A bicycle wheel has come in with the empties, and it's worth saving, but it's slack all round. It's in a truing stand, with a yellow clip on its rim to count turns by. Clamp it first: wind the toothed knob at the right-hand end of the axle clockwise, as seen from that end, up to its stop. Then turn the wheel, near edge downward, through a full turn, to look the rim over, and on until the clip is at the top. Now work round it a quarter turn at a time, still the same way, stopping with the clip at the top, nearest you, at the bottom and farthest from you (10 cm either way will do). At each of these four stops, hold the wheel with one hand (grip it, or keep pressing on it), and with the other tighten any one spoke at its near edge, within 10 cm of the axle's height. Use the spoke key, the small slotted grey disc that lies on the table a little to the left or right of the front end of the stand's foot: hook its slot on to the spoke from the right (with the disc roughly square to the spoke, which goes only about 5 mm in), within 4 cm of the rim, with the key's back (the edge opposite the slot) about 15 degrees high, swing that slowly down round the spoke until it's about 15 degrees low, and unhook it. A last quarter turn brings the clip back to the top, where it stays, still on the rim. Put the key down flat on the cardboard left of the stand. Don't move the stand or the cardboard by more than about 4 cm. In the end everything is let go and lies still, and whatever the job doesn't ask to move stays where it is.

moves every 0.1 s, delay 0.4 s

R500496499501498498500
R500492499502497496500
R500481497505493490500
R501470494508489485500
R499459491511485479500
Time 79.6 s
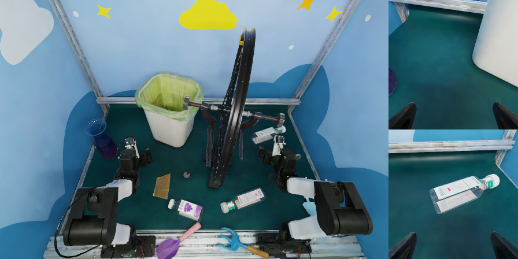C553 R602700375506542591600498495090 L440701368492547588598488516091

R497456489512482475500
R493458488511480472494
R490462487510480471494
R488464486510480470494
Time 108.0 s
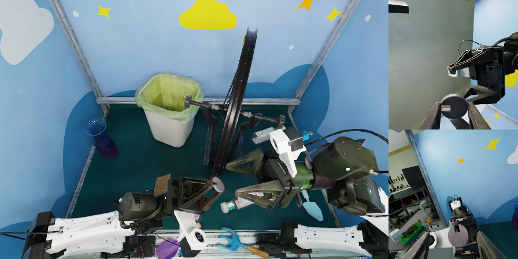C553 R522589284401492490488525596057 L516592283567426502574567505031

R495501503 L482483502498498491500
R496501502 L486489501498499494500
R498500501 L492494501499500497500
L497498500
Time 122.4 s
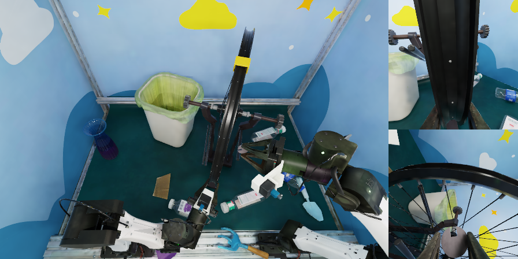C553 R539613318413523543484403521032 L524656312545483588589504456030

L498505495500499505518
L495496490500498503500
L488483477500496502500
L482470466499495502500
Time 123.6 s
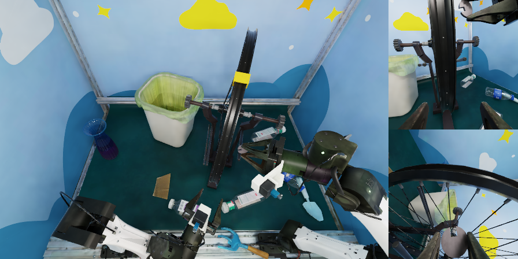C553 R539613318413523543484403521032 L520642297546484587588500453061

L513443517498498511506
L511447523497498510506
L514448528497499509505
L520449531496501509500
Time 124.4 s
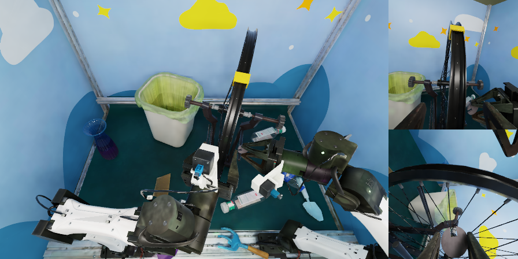C553 R539613318413523543484403521032 L520589308535489593592484464067

L518507521497505510500
L512505513497505507500
L506504505498504505500
L502501501499502504500
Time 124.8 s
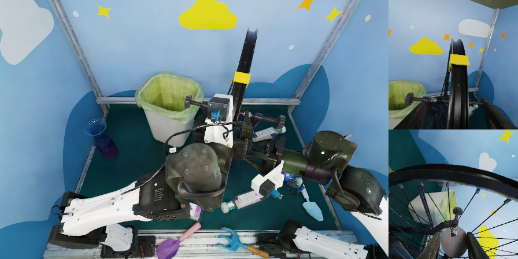C553 R539613318413523543484403521032 L525577322532492595593484467068

L499500500500501503500
L498499500
L498498500
L497498500
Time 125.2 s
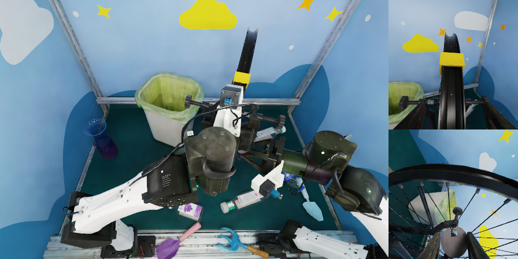C553 R539613318413523543484403521032 L529579327535496593593488464068

L497498500
L498498500
hold
hold
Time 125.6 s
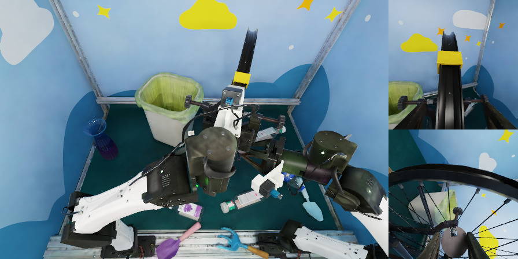C553 R539613318413523543484403521032 L529579327536497593592488463068

hold
hold
hold
hold
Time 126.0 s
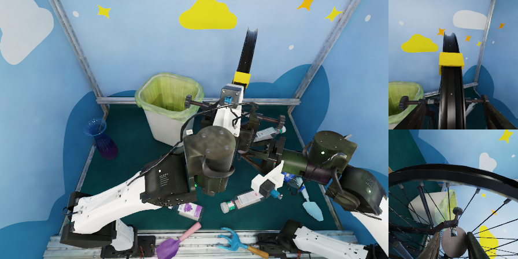C553 R539613318413523543484403521032 L529579327536497593592489463068

hold
hold
L499497504499500500494
L499494508499500500494
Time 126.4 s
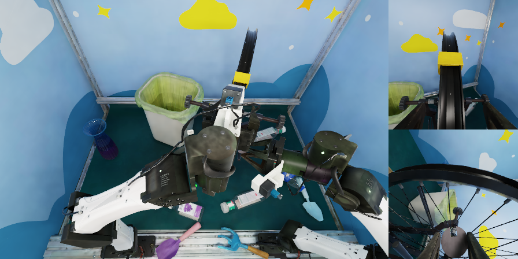C553 R539613318413523543484403521032 L529579327537497593592490463068

L499495507499500499474
L502500503499501500477
L504504500499502500488
L504503499
L504502499
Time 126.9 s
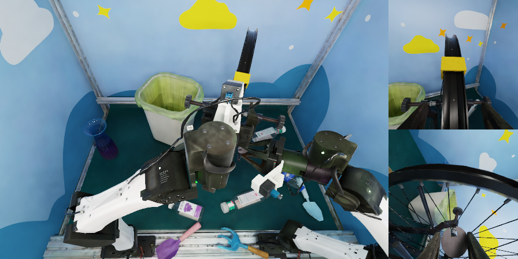C553 R539613318413523543484403521032 L528577329535497594593490465057

L504502499
L503502499499502499486
L502502500499501500486
L502502500499501500493
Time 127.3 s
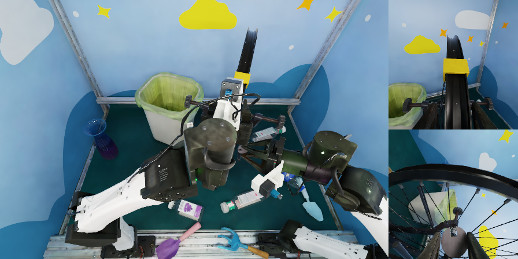C553 R539613318413523543484403521032 L528577329535498594593490465040

hold
hold
hold
L498500498501499498500
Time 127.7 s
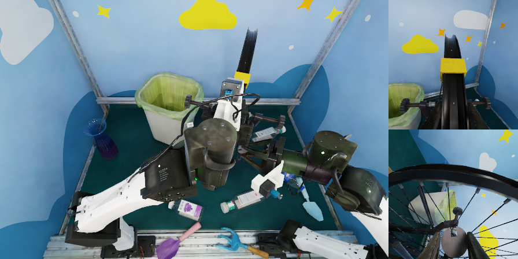C553 R539613318413523543484403521032 L528577329536498593593489464029

L496499496502499497500
L491505487504498495500
L487509480505498493500
L482523471505498493500
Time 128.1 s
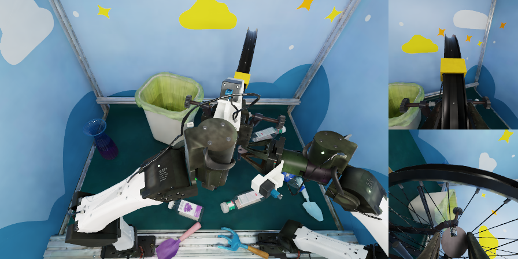C553 R539613318413523543484403521032 L528577329536498593593489464029

L480532466505498493500
L480542466505498494500
L481546468505498495500
L483550475505498496500
